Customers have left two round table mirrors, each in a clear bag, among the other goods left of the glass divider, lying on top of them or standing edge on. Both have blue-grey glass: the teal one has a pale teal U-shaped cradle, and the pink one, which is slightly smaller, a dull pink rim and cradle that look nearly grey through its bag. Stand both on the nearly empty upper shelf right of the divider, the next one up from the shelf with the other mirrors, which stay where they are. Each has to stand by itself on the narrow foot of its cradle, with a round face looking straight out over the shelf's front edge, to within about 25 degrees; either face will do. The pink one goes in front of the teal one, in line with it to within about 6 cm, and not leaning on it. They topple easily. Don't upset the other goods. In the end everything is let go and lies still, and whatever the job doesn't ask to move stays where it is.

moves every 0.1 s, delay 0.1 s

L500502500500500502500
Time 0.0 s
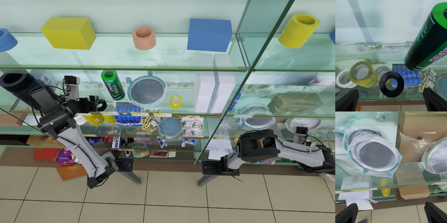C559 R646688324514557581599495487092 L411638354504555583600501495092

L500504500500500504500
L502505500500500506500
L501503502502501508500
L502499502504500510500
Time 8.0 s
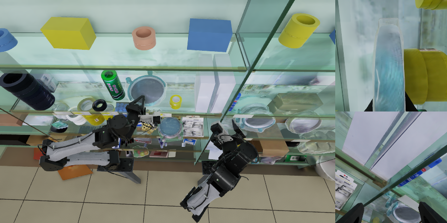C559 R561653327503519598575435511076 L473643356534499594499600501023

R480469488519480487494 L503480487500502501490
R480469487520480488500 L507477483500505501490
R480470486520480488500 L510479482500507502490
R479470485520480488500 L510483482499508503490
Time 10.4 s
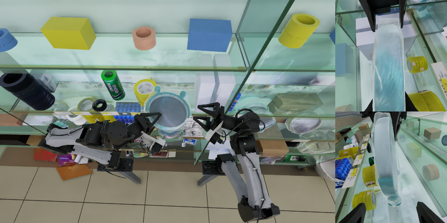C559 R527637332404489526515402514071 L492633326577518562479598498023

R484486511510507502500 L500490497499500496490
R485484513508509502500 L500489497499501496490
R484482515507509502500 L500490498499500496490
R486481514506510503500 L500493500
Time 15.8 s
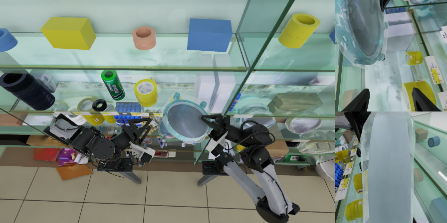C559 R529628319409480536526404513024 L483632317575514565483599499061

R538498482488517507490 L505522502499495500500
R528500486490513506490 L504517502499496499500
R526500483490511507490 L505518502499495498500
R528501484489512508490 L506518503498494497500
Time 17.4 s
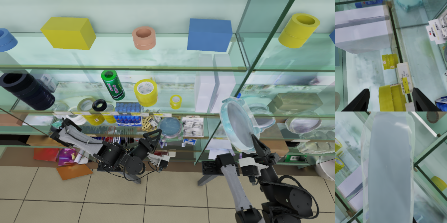C559 R566620302469471590567425499024 L491659318564514576482598498061

R530508507495524516490 L507527508499491496500
R530508508497524517490 L507529508499491496500
R530508510498524517490 L506529508499492496500
R529510513498523516490 L505529509499492496496
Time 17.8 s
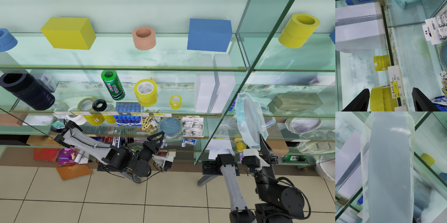C559 R574623304496474596574435485024 L494666318560513579482598497061

R529511516498523516490 L505528509499492496500
R529510518499523516490 L504529509500492496500
R530508519500524516490 L504530509500492496500
R532506521502524515490 L503530510500492496500
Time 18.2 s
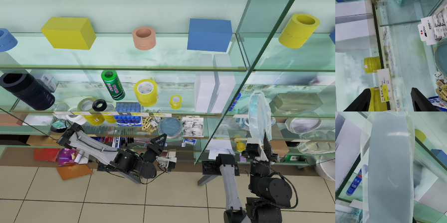C559 R583628308523481595577443470024 L496674319556512582483599497058

R533504523503524515490 L503528510499492496500
R536502528503524515490 L502528510499492495500
R538502532503525515490 L501529510500492496500
R539500536503524514490 L500529510500493496500
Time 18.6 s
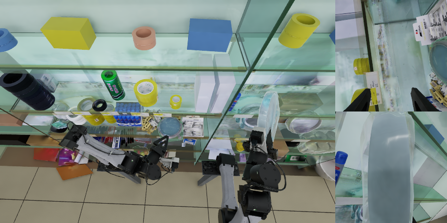C559 R592632313548488587574452453024 L498682321552512584484599496058

R538500537504522513490 L500527510500493496500
R532496530506518510490 L499521509499493496500
R529494531508516508490 L498519509500494496500
R528493532509515507490 L497520509500494497500
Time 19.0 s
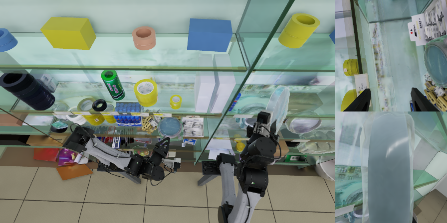C559 R603635324566499575567457440024 L500689321550511586486599496058

R528493537509515507490 L497521510500494497500
R523494530508511506490 L497518509500494499500
R519494534509508505490 L496520510500494498500
R521494534510509505490 L496523510500494498500
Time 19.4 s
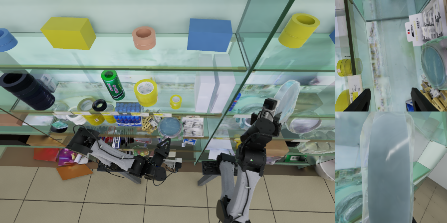C559 R611636333577503564559461430024 L501693322548510587487599495058

R521493529510510504490 L495523510501494499500
R525496531509512505490 L495524510501494499500
R528496530510513505490 L495523510501494498500
R529494525511513505490 L495522510500494498500
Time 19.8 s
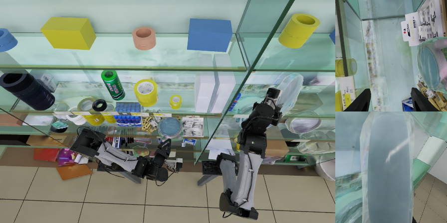C559 R618636343582506557555465424024 L501698323546510588488599495058

R532492524512514505490 L495525511500494498500
R533487522514515504490 L494527511500494498500
R534481518516515503490 L494531512501493498500
R534478515517515503490 L494532512501493498500
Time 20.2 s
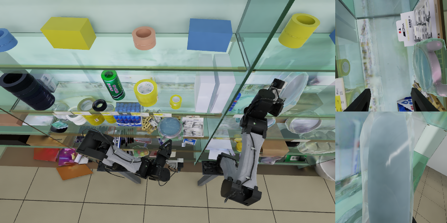C559 R628641354588512545547467418024 L502704324544510589488599495058

R535480514517515503490 L494531513501493497500
R536477512518516502490 L493529513500493496500
R539480513518517502490 L492528512500493496500
R541484514516517502490 L492526512500494496500
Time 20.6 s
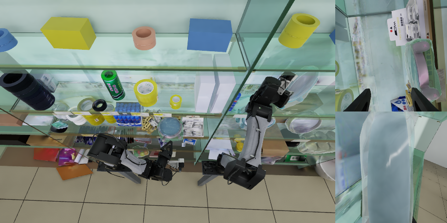C559 R639640361593514533536475410024 L503713326540510591488599495058

R533487509514514501490 L492521511501494497500
R533489509514514501490 L491520511501494497500
R535490510515514501490 L491521511501494498500
R534489510514514500490 L490521511501495498500
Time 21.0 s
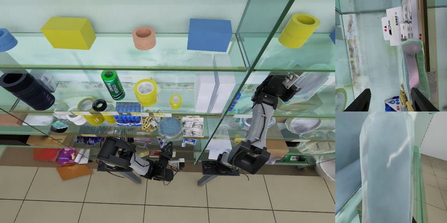C559 R650640366596516521524482405024 L503719327538509592490599494058

R533496510513513500490 L490522511501495498500
R529500509512511500490 L490521511501495498500
R527499507512510499490 L490520511501495500500
R522500504511509499490 L489520512501494501500
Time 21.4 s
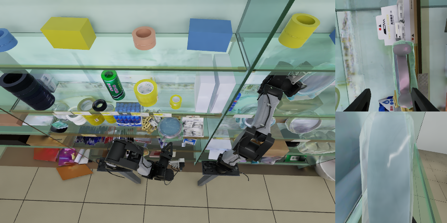C559 R660642371598517512514489402024 L503725328537509592493600494058

R517500502510507498490 L489520512501494501500
R513501501508506498490 L490519511501495500500
R511501500506505498490 L492515509501495499500
R509504499505504499490 L493508508501496498500
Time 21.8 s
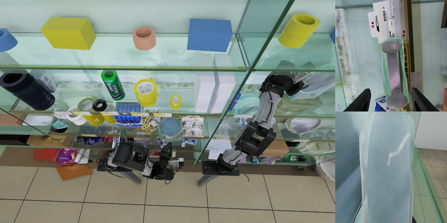C559 R664643373598516508509495401024 L502730330535509593491599494058

R507506498504503499490 L493504507501496498500
R506507497503503499490 L493503507501496499500
R506511498503503499490 L492505507502496501500
R505514498502503500490 L492505507502496501500
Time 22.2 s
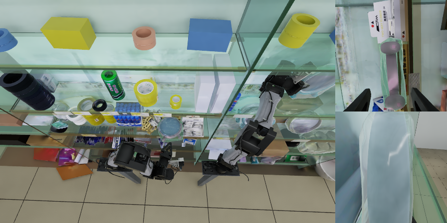C559 R665643373599515508509497400024 L502730330535508593494600493058

R505515497 L493505506501497501500
R505513497 L495502503
R505513497 L497501501
R504513497 L497501501
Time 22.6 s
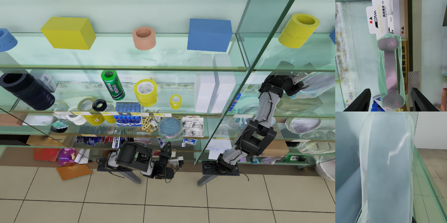C559 R665644373599514508508499400024 L501731332532507594494600494058

R504513497 L498501501
R504513497 L498501500
R504512497 L498501500
R503511498497501502490 L498501500
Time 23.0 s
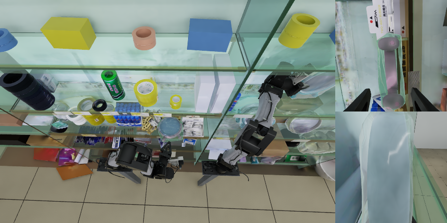C559 R665644373599513507507501400024 L501731332532507594494600494058

R502511498497500502490 L498501500
R501510499496500502490
R500510500496500502490
R500510500496500502490
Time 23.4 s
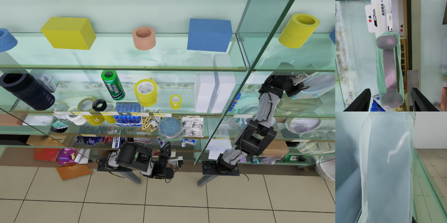C559 R666644373599512506506502400024 L500732332532508595493600494058

R500510500496500502490
R500510500496499502490
R500510500496499503490
R500510500495499503490
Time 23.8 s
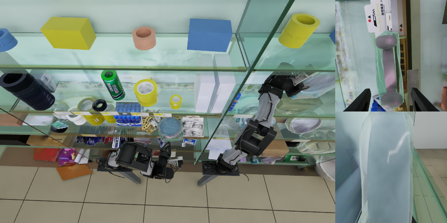C559 R666644372599512506506503400024 L500732332532508595492600494058

R500508501496499502490
R500508501496499502490
R500508501496499502490
R500508501496500502490
R500508501496499502490
R500508501496499502490
R500508501496499502490
R500508501496500502490
R500507501496500502490
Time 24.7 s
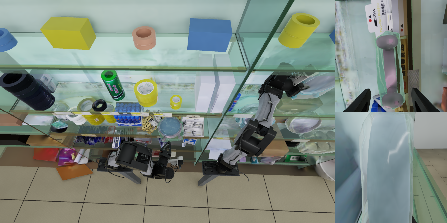C559 R666644372599511506506503400024 L500732332532508595493600494058

R500507500496500502490
R500504501496500502514 L503500505500499499500
R500500501496499502500 L505501511500498499500
R500500501496499502500 L507501517500496498493
R500487503503499498491 L508503520500495498493
R499476504508499495495 L510505518499496498494
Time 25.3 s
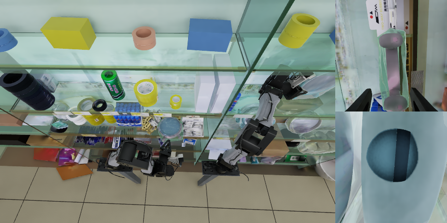C559 R666652371598520504505491401035 L500731335528507596495600494054

R499472505510499494500 L513505517499497498500
R499470505511499493515 L514505516499498498500
R499469506512499493514 L513506516499498498500
R500469506512499493525 L513507514499499498495
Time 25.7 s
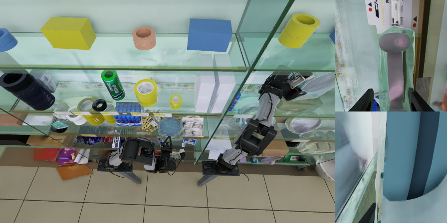C559 R666653371598521503506489401040 L501730341522506597498600494050

R500469506512499493518 L513506514499499498495
R500471505511499493509 L513507513499499498494
R500478504509499494500 L512506513
R491485500506501496500 L511506509
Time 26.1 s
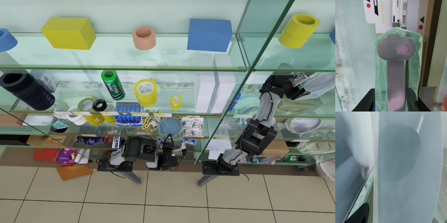C559 R666648371598518504505495400061 L503730345518506598500600494043

R482488496503502497500 L509506505
R482491494502502498500 L509505502
R480491490502503499500 L509506502500501499494
R480492485501504499500 L509506502500501499494
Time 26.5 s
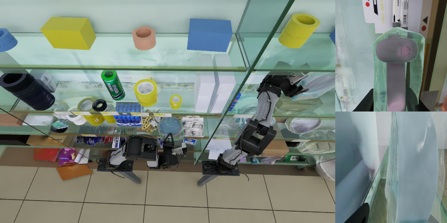C559 R663646374599515507507497400061 L503731346517506598500600494041

R479495486501504499500 L509506502
R483499487499504500500 L507503501
R486505488498504501500 L504501501499501499491
R488508489497503502500 L502502500499501500491
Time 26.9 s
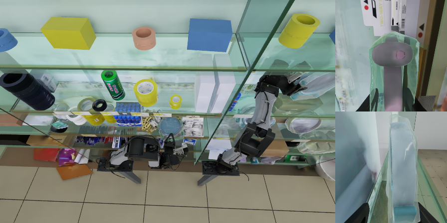C559 R659641373599512507506501400061 L505731347518506598501600494035

R487509490497502503500 L501502500500501501495
R486509490497501503500
R486509489497502502500
R486508489497502502500
